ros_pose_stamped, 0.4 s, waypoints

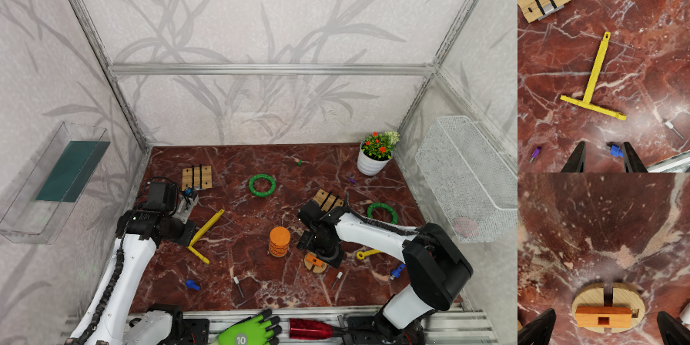R 210 -138 30, 2 1 -100, -51 -86 -1, 93. L 234 263 181, 40 -15 -90, -35 -94 0, 33. Camera -124 66 885, 63 -1 -78, -1 -100 1
right_pose: {position: {x: 0.2096, y: -0.1381, z: 0.0297}, orientation: {x: -0.965, y: 0.263, z: -0.007, w: 0.005}}
right_gripper: {position: 0.0926}
left_pose: {position: {x: 0.2335, y: 0.2630, z: 0.1808}, orientation: {x: 0.960, y: -0.174, z: 0.215, w: 0.039}}
left_gripper: {position: 0.0330}

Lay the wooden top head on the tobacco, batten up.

right_pose: {position: {x: 0.1987, y: -0.1361, z: 0.0171}, orientation: {x: -0.965, y: 0.264, z: -0.002, w: -0.001}}
right_gripper: {position: 0.0930}
left_pose: {position: {x: 0.2336, y: 0.2631, z: 0.1811}, orientation: {x: 0.961, y: -0.173, z: 0.214, w: 0.039}}
left_gripper: {position: 0.0337}
